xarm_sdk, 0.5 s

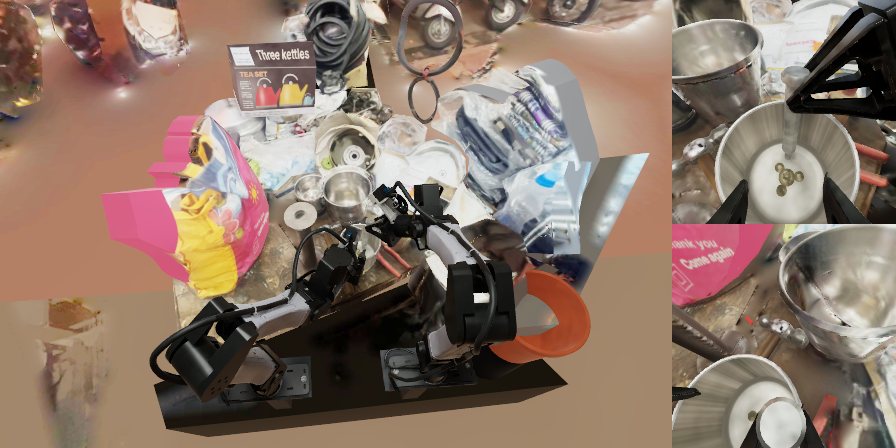R 346 -89 134, 45 68 -58, 74 -65 -19, 20. L 284 -36 123, 78 -45 -43, -51 -86 -1, 47. Camera -184 29 962, 55 -2 -84, -7 -100 -2
right.set_servo_cartesian([345.7, -89.4, 134.3, -161.5, -52.4, 34.0])
right.set_gripper_position(187)
left.set_servo_cartesian([283.9, -35.8, 122.9, -178.2, -64.4, -32.0])
left.set_gripper_position(438)

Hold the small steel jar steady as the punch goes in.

right.set_servo_cartesian([343.0, -93.8, 124.5, -161.5, -51.0, 33.3])
right.set_gripper_position(0)
left.set_servo_cartesian([280.1, -34.0, 105.7, -179.0, -61.6, -31.3])
left.set_gripper_position(429)
